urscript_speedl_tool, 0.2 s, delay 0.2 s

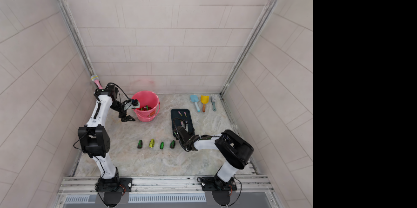R 198 864 464, 8 64 77, -99 -1 12, 27. L -142 672 484, 66 75 9, -5 -8 100, 88. Camera 892, 0 76 65, 100 0 0

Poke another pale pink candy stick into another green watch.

speedl(in_tool([0.001, 0.007, -0.003, 0.00, 0.00, 0.00]), a=5) # right
rq_move(182) # right
speedl(in_tool([0.127, -0.169, 0.122, 0.22, 0.03, 0.09]), a=5) # left
rq_move(12) # left
